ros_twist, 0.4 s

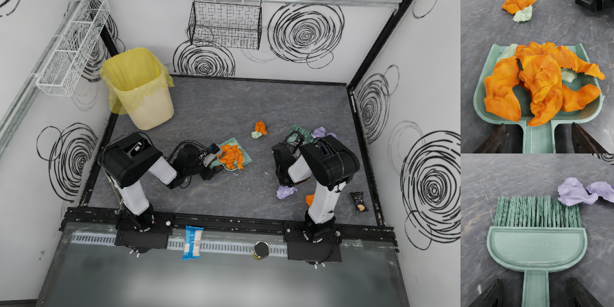R 336 -265 12, 77 -38 -51, -45 -90 0, 61. L 260 62 24, 50 -66 -56, -80 -60 -1, 59. Camera -198 -13 945, 48 2 -88, 6 -100 1

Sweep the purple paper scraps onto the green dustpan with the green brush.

right_twist: {linear: {x: 0.000, y: 0.000, z: 0.000}, angular: {x: 0.00, y: 0.00, z: 0.00}}
right_gripper: {position: 0.060}
left_twist: {linear: {x: -0.001, y: 0.000, z: 0.000}, angular: {x: 0.01, y: 0.01, z: -0.02}}
left_gripper: {position: 0.060}
